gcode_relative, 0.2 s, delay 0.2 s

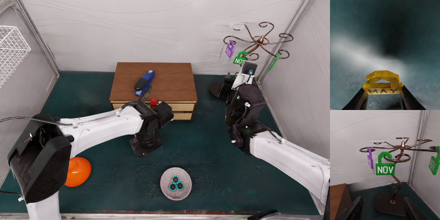R 439 -271 280, 96 -29 0, -29 -96 0, 57. L 262 45 55, 2 2 -100, 50 -87 0, 44. Camera -20 -4 688, 61 -3 -79, 0 -100 3

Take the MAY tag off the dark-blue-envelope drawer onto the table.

T1 G91 G1 X17.4 Y-5.8 Z2.2 A0.0 B-0.2 C0.5 S58.5
T2 G91 G1 X2.2 Y-1.6 Z-13.9 A-0.2 B-0.2 C0.0 S39.5
